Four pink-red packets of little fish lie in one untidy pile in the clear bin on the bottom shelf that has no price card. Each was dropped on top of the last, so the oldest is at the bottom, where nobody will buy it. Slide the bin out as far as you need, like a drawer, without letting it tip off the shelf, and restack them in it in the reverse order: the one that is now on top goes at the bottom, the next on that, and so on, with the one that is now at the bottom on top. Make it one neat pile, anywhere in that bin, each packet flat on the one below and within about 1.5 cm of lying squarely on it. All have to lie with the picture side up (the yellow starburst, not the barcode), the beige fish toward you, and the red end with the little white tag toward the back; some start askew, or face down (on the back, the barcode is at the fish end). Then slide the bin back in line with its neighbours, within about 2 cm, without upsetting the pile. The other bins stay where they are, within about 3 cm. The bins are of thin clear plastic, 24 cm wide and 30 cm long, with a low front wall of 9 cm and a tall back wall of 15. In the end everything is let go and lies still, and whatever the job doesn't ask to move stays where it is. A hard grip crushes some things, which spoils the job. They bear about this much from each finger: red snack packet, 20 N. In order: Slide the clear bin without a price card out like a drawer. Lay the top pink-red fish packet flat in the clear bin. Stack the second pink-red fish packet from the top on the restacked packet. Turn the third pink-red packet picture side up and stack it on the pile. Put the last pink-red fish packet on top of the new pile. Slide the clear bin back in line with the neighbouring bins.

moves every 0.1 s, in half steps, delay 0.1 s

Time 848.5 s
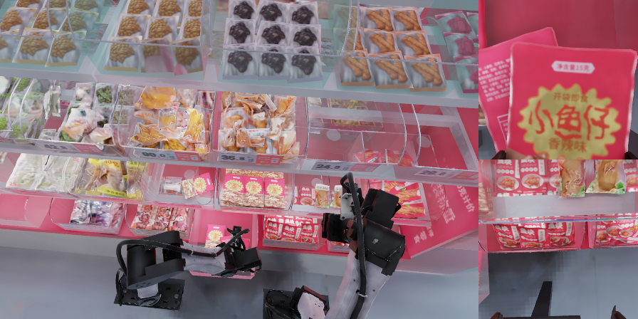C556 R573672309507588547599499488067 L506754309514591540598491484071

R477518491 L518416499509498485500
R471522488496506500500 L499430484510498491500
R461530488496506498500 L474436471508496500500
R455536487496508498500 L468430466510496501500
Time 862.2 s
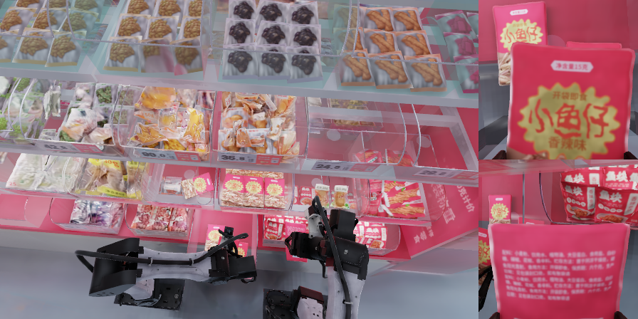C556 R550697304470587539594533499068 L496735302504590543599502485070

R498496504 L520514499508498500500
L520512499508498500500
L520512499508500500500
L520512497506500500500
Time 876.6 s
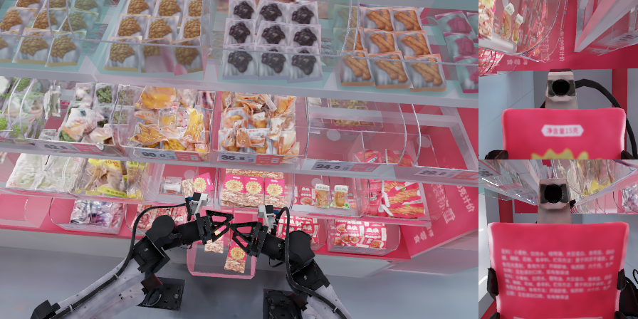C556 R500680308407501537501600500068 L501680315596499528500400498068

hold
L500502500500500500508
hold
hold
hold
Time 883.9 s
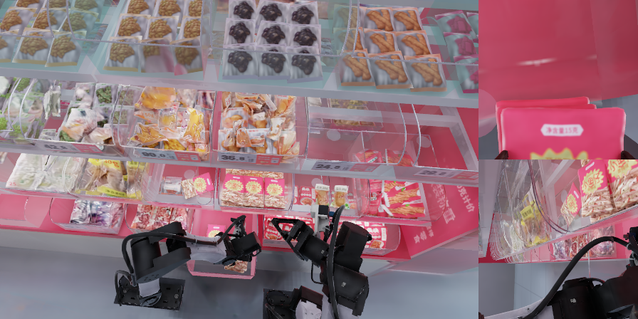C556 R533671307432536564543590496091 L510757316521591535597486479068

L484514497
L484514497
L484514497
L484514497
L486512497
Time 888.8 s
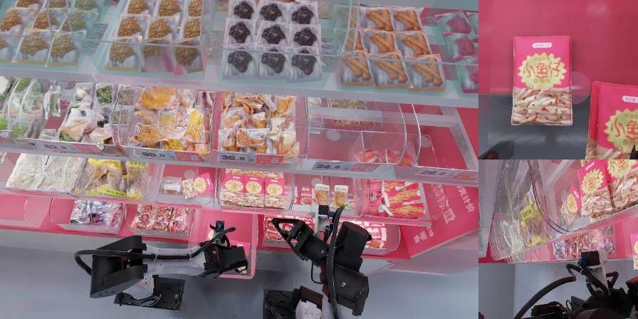C556 R533671307432536564543590496091 L488742313503585553600502492084

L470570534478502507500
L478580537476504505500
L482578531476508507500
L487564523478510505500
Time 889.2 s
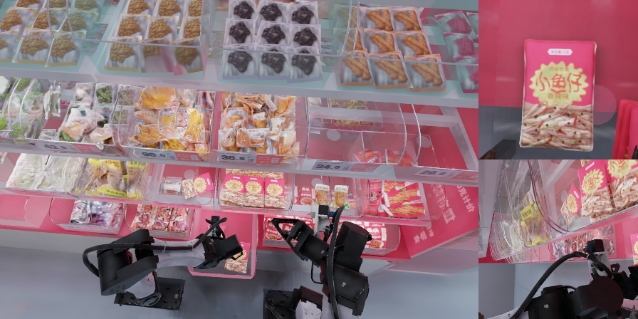C556 R533671307432536564543590496091 L484751320500588548600502496085

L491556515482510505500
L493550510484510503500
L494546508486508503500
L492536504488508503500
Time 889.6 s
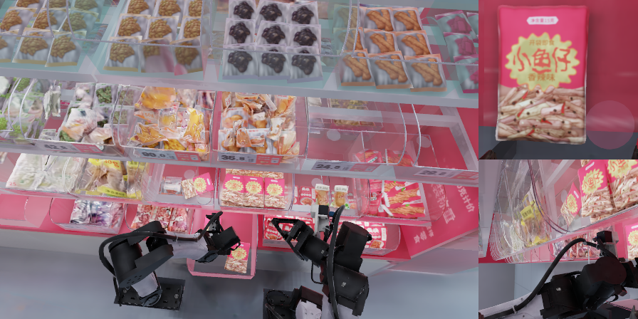C556 R533671307432536564543590496091 L484758323501590543600502494085

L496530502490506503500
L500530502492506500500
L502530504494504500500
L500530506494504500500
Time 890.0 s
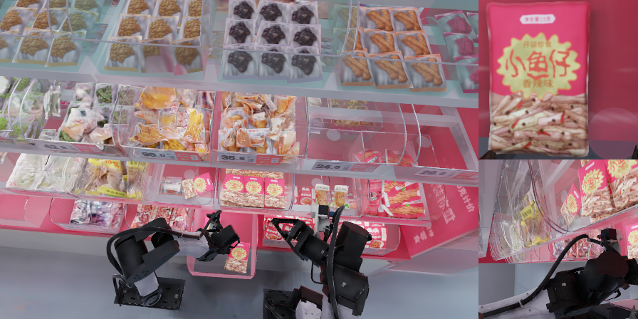C556 R533671307432536564543590495091 L484761324502591542600502492086

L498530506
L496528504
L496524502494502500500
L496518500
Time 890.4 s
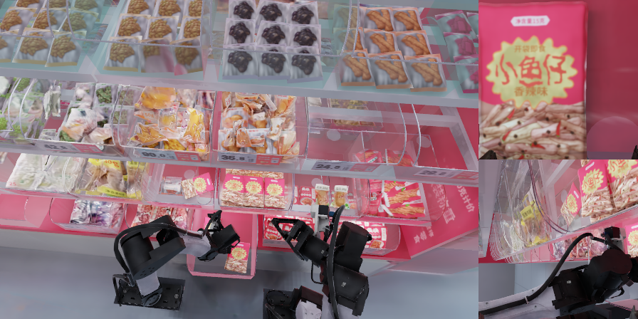C556 R533671307432536564543590495091 L485763326502591542600501492086

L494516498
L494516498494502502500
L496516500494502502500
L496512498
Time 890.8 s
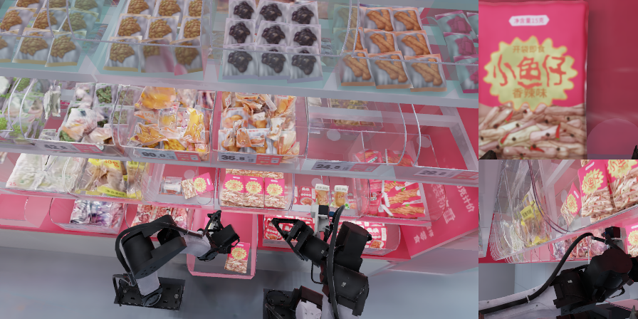C556 R533671307432536564543590495091 L485764326503591542600501492086

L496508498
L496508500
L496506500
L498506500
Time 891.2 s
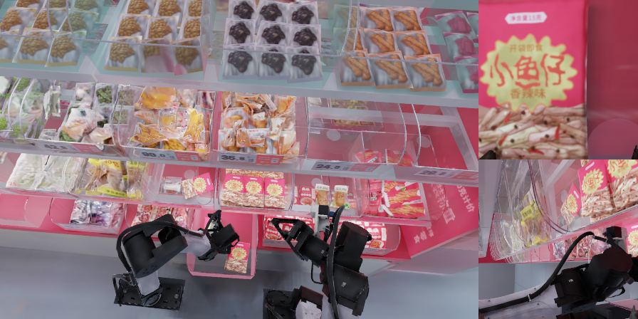C556 R533671307432536564543590495091 L484765326503591541600501491086

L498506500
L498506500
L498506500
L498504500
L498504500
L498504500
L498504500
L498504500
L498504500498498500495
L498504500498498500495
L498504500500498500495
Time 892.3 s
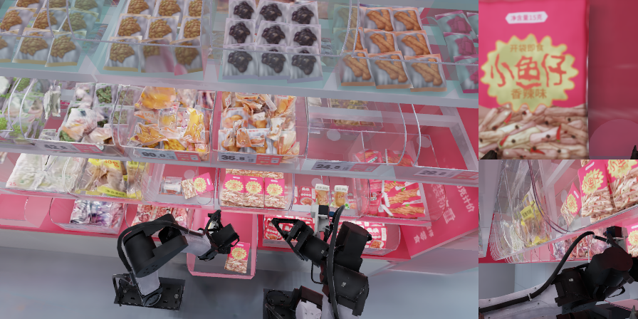C556 R533671307432536564543590495091 L484765326502592540600502491083

L502504498500500500495
L502502498500500498495
L504502498500500498495
L504502498498500498495
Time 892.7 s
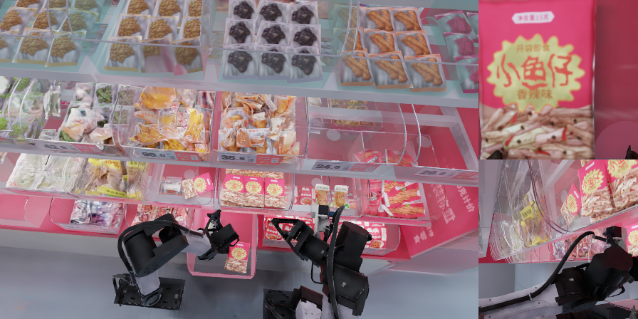C556 R533671307432536564543590495091 L483765326501591541600503491076

L506502498498500498495
L508500500500500496495
L508500500500500496495
L510500497498500496495
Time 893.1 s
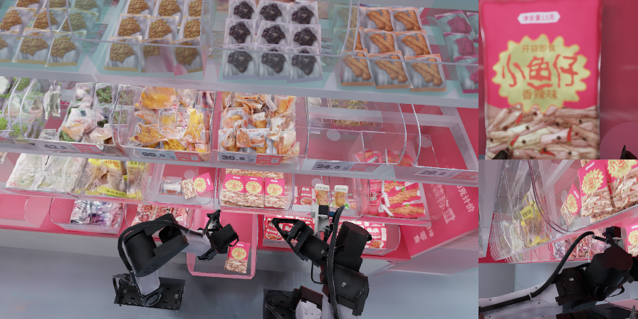C556 R533671307432536564543590495091 L482765326500591541600504492070

L512500497498500494495
L514500497498502494495
L514500497498502494495
L516500497498502494495
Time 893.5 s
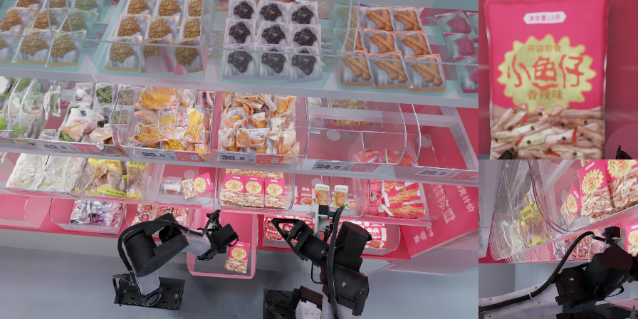C556 R533671307432536564543590495091 L482765326499591541600505492064

L516500497498502492495
L518500497498502492500
L518500495498502492500
L520500495498502492500
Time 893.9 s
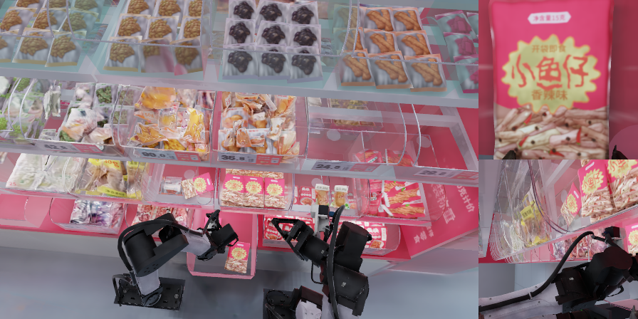C556 R533671307432536564543590495091 L481765326498591541600505493059

L520500495498502492500
L522500493498502492500
L525498489500502492500
L527498484500502492500
L527498482500502492500
L531496480499502490500
L533494478497502488500
L533484480497500488500
L531474482497500488500
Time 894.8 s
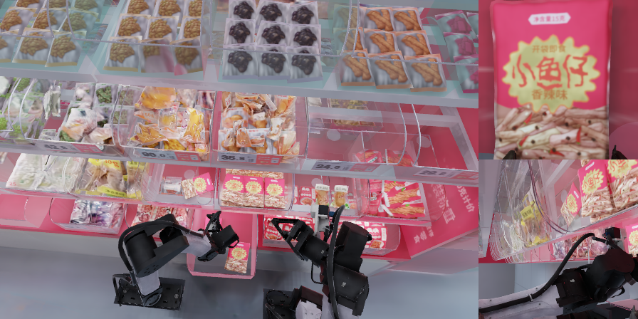C556 R533671307432536564543590495091 L482765326498590543600506492059

L521460487495500488500
L514446493497500490500
L518452501501500488500
L527462509505502488500
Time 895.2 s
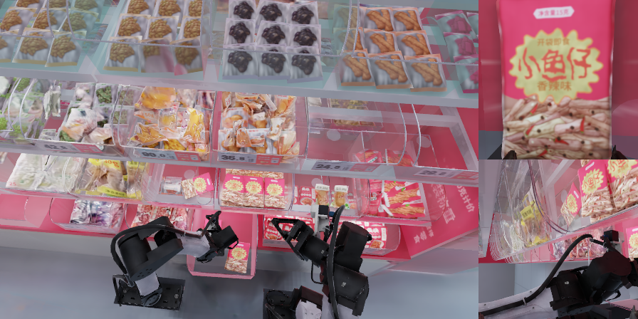C556 R533671307432536564543590495091 L481763322497593538599506492059

L527472509505500490500
L525474511505500490500
L523472511505500490500
L523474511506500492500
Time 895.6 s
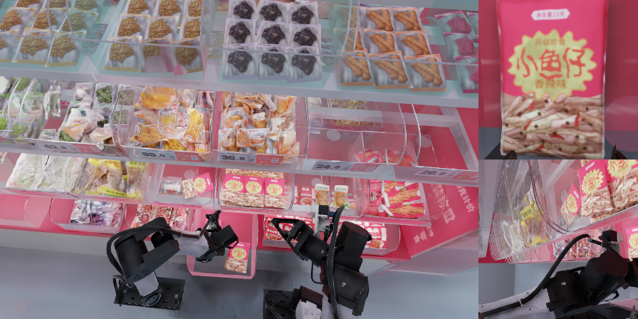C556 R533671307432536564543590495091 L481761322499593538600505491059

L519478509506500494500
L512486505504500496500
L504494502
L502496500
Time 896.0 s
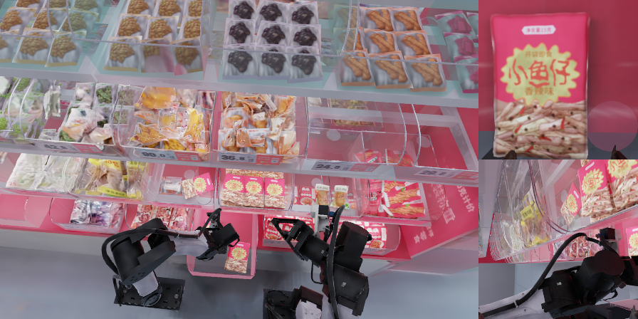C556 R533671307432536564543590495091 L484759324502592539600502491059

hold
hold
L495498514510492507492
L489498525519484515492
L476502529525478525484
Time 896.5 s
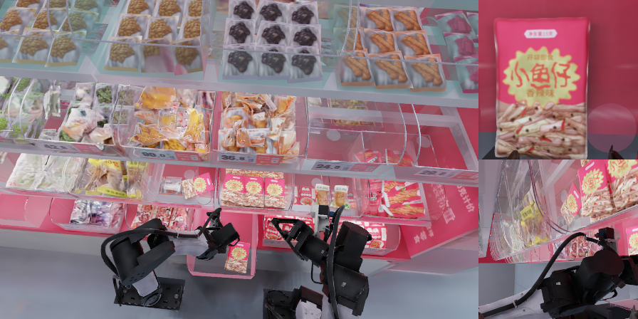C556 R533671307432536564543590495091 L484758325501591541600502493053

L461512526526476535484
L453512527528474538484
L451510527530472538484
L449510527530472540484
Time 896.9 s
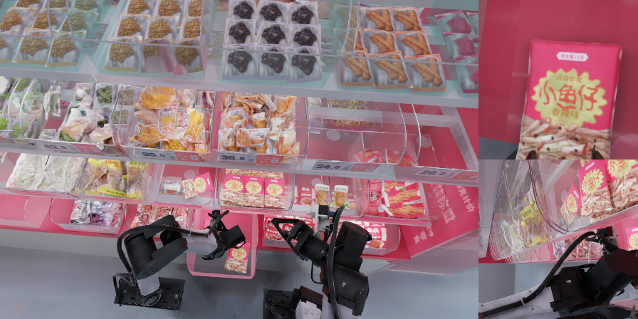C556 R533671307432536564543590495091 L480759328481585550598519505029

L449508525528474538484
L463506520524482527487
L467510514517488521491
L466512506511492519494
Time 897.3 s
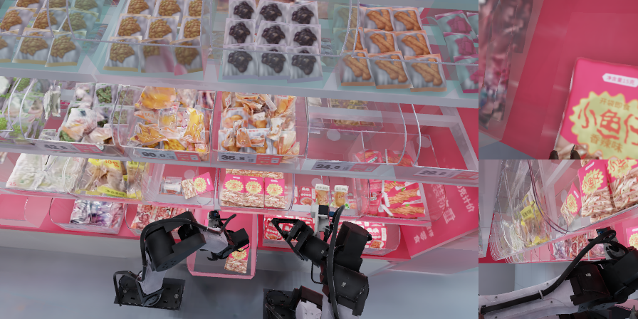C556 R533671307432536564543590495091 L474759331462574555592534518004

L466516502507492520500
L468516500505494518500
L478518503503496512500
L484520503503498510500
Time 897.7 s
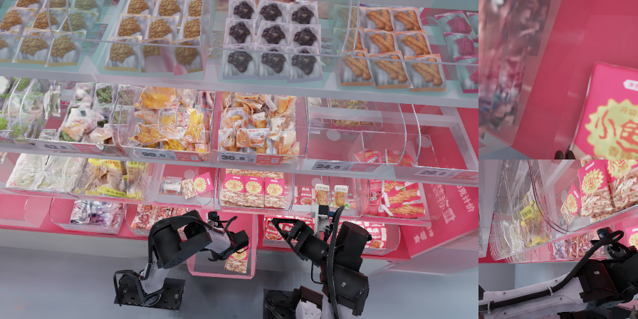C556 R533671307432536564543590495091 L471761332455570556589539522000

L488524503502500508500
L488528505
L488522503
L484516501500500506500
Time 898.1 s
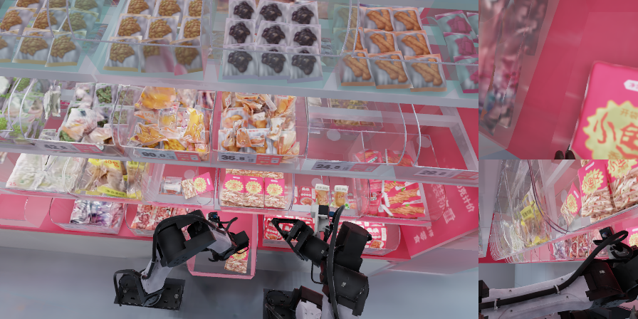C556 R533671307432536564543590495091 L471763332454569556589540523000

L486512501
L484512501500500506500
L482512499500500508500
L482512499500500508500
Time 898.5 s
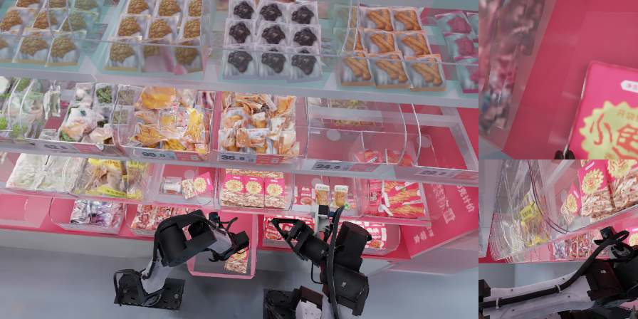C556 R533671307432536564543590495091 L471763332455569557589539523000

L482510497498500508500
L484508497498500506500
L486508495
L488508495
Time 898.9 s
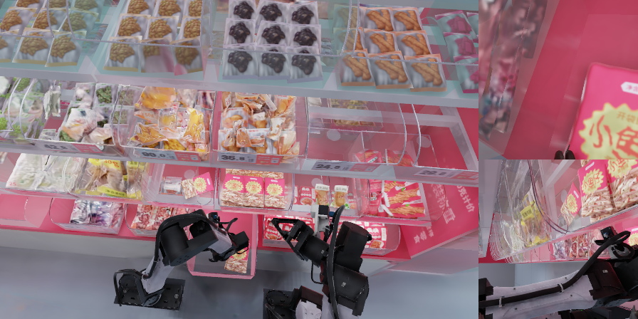C556 R533671307432536564543590495091 L471763333454567558588540523000

L490508495
L492506492
L494506492
L496506494
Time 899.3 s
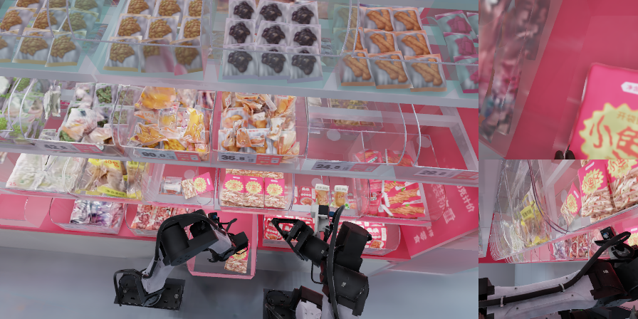C556 R533671307432536564543590495091 L470764333454566559588541524000

L496506494
L498506494
L498506494
L498504494
L498504496
L500504498
hold
L500502498
L500502496
L500502498
hold
L500502496
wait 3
L514504499500500498500
L526504499500500494500
L534504496
L542504496502498494500
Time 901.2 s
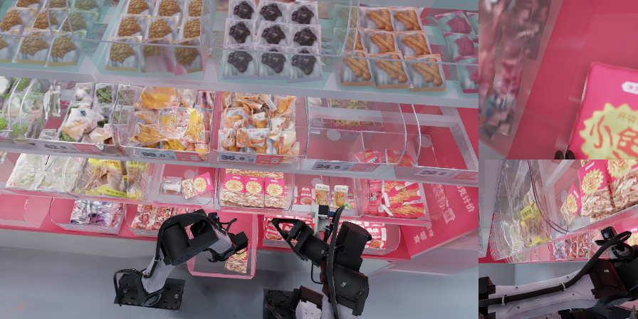C556 R533671307432536564543590495091 L470764333452566558587543523000

L542500494502498492500
L542496492503498490500
L535488486501500486500
L531480480499502486500
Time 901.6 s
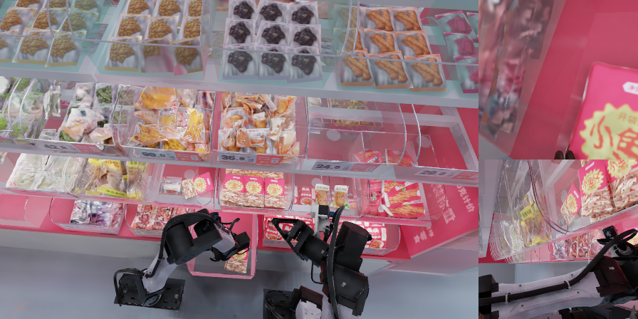C556 R533671307432536564543590495091 L470764333449565557585546524000

L528476470491508478500
L530472462484512471500
L546472469486518459500
L567470482491522450500
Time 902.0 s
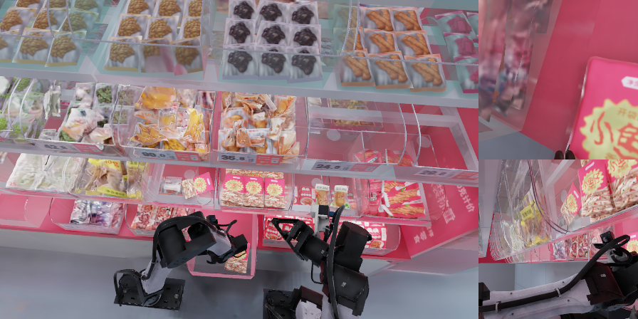C556 R533671307432536564543590495091 L468763327454573550588542520000

L574468490497522452500
L568466492498522458500
L558466497502518466500
L554464503506516472500
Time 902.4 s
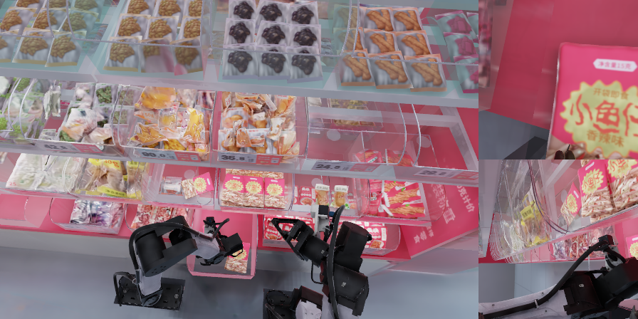C556 R533671307432536564543590495091 L474763323475585545597523511000

L553464509509514473500
L551462513511512473500
L549460513511510473500
L547460515513510473500
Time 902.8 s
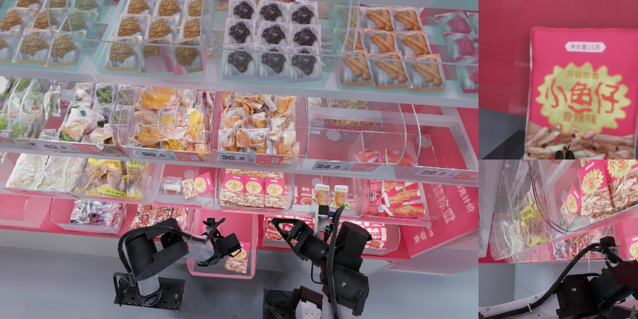C556 R533671307432536564543590495091 L478763320487589543599512505000

L543460516515508479500
L533462518515506487500
L529462522515502489500
L529462524517502489500
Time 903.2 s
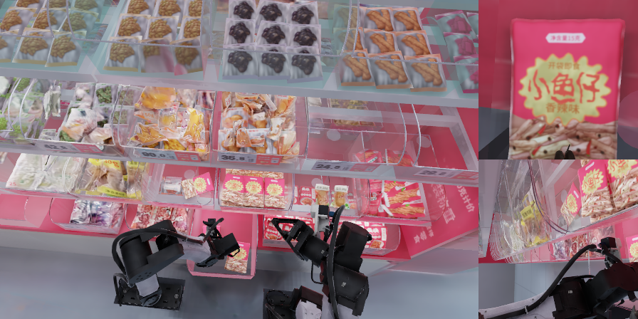C556 R533671307432536564543590495091 L480763319493591541600506502000

L529460524518502491500
L527460524520502491500
L523466525518500493500
L517474521514500495500
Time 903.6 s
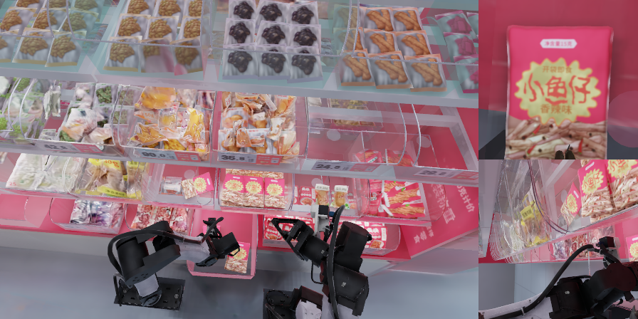C556 R533671307432536564543590495091 L481761320496590543600503502000

L515484515510500497500
L513488509506500498500
L510494503
L504498502
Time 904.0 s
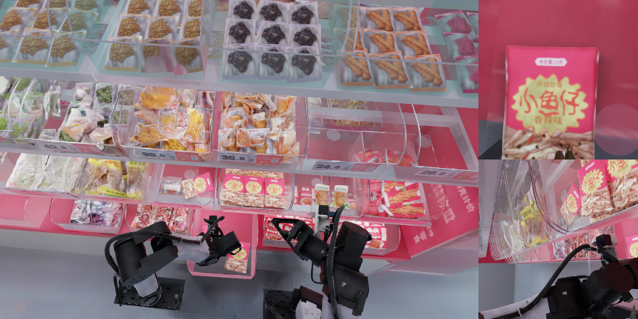C556 R533671307432536564543590495091 L483759323497588548600502503000

L502500500
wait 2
L493504512496502504500
L485508525495506510500
L477518521491508515500
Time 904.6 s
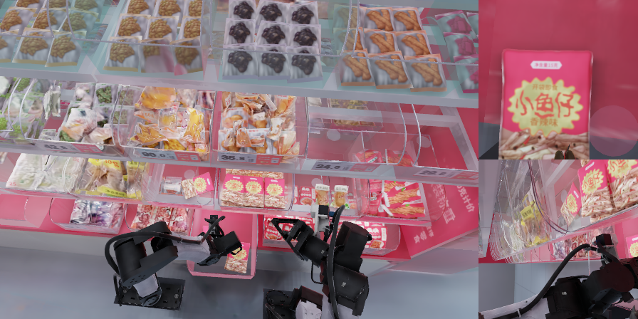C556 R533671307432536564543590495091 L483758324497587548600502502000

L469532512487508519500
L472542500487506517500
L480544497489504511500
L498534500494502502500
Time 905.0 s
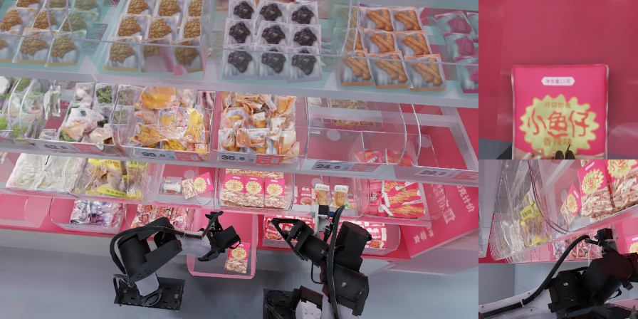C556 R533671307432536564543590495091 L481760326493588547600508499000

L506528504496500498500
L508524500
L508520496494500502500
L510518493494500502500
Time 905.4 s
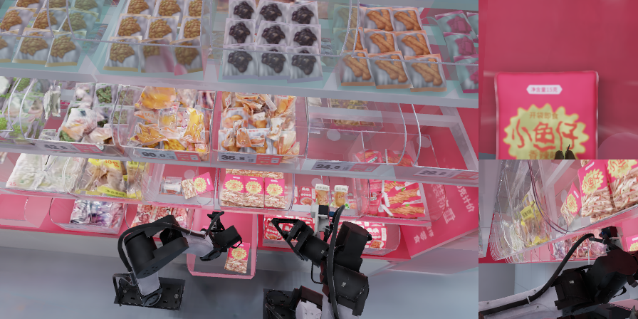C556 R533671307432536564543590495091 L483762328495588548600507498000

L510516493494498502500
L512510491494498502500
L509506489494498500500
L497500486494498500500
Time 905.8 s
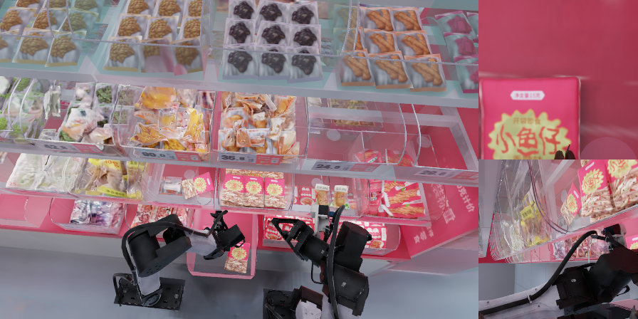C556 R533671307432536564543590495091 L486762329496588548600506497000

L485496481492498502500
L480486469496500496500
L480478461497500486500
L478490463497500490500
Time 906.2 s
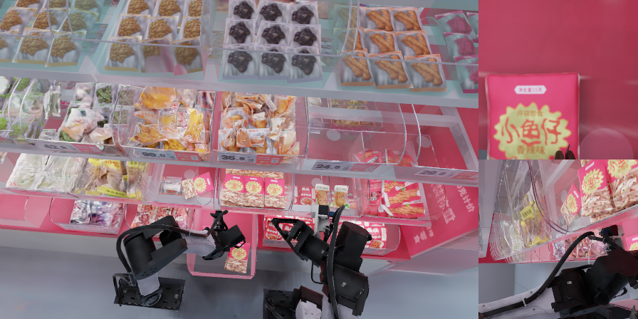C556 R533671307432536564543590495091 L486759327497588548600505497000

L483504475494498494500
L487514481494498498500
L487516483492498500500
L487514485494498500500
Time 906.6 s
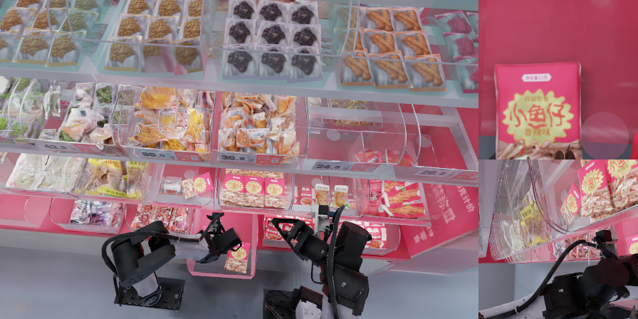C556 R533671307432536564543590495091 L485757325500587549600502496000

L489514485494498500500
L489512487
L496506492
L498504496
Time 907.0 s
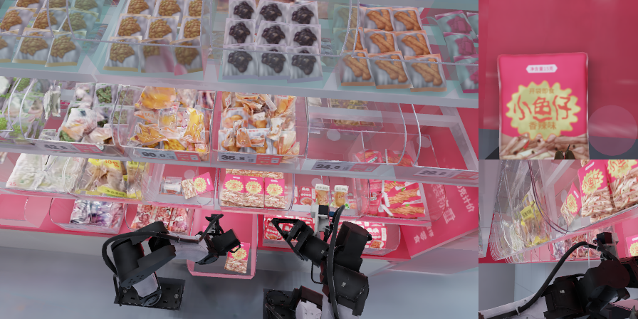C556 R533671307432536564543590495091 L483758323500588547600502497000

hold
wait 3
L491506513498498506500
L483512523499498510500
L483512525497498512500
